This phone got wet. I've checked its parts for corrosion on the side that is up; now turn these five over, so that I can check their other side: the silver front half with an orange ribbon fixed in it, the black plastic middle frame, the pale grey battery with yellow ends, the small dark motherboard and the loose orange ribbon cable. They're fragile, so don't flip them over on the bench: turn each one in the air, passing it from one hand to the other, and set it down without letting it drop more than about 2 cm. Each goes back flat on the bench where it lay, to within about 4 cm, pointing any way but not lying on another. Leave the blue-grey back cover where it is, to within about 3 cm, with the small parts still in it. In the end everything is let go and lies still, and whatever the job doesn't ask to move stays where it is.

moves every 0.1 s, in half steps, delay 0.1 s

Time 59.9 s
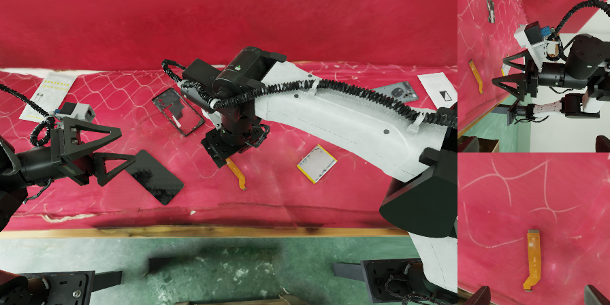C566 R502624303496600503583502556065 L455593294594513532512401506093

R473592517496508497492
R484596509495506495500
R496588501495504493500
R496566501
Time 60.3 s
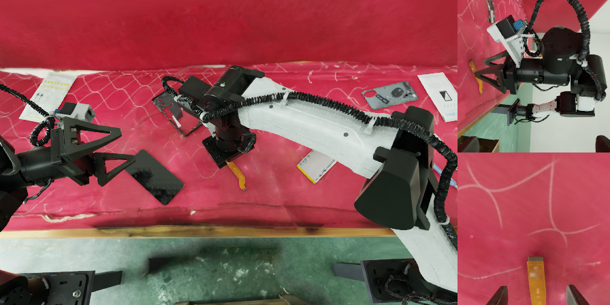C566 R501635304500600500584500554047 L455593294594513532512401506093

R498560500
R500560498
R505560497
R507554493497500495500
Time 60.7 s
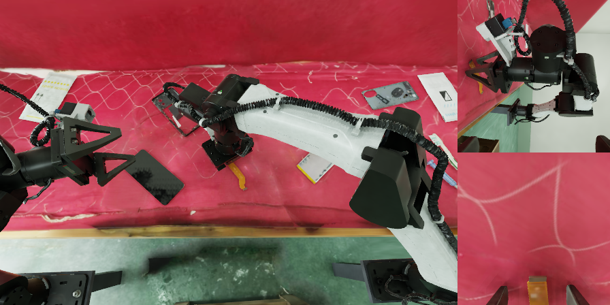C566 R500639304500600500585500553047 L455593294594513532512401506093

R509552494495500493500
R509532494495500495500
R507512495497498495500
R507512495
R505512497
R505514497
R505514497
R505514497
R505514497
R505512497
R505514497
R505512497
R505514497
R505514497
R505512497
R505512497
R505516497496498497463 L500500500500500500467
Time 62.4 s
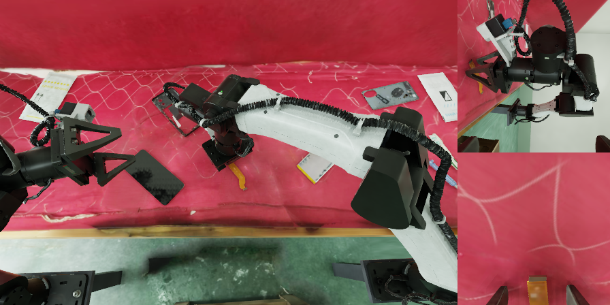C566 R500639304500600500585500553047 L455593294594513532512401506093

R505518497496498497463 L500500500500500500467
R505518497496498497480 L500500500500500500482
R505518497496498497494
R505520497496498497494
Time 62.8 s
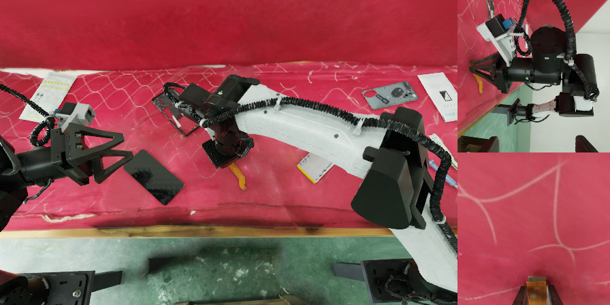C566 R500639304500600500585500553016 L455593294594513532512401506061

R505520497496498497494
R504482499500500500504
R502446500504500501500
R494400501506500511500
R483362505510502522500
R462342505508506548500
R442322506507510576500
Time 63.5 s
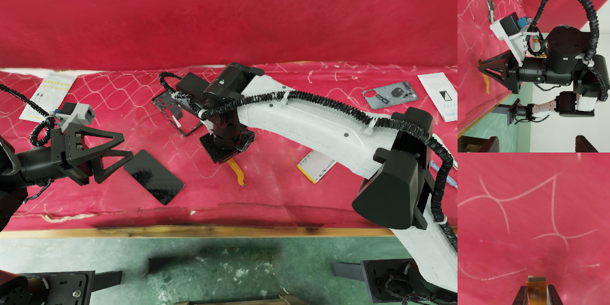C566 R499631305497600502585502553016 L455593294594513532512401506061

R423326511498512601500
R409346520490514614500
R407376532485512615500
R411396533482508611500
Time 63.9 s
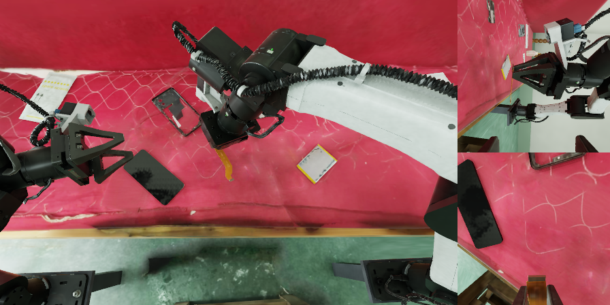C566 R492610304460591501581535546016 L455593294594513532512401506061

R421398522483504607500
R426380517485502609500
R436362515489500608500
R445350514493500606500
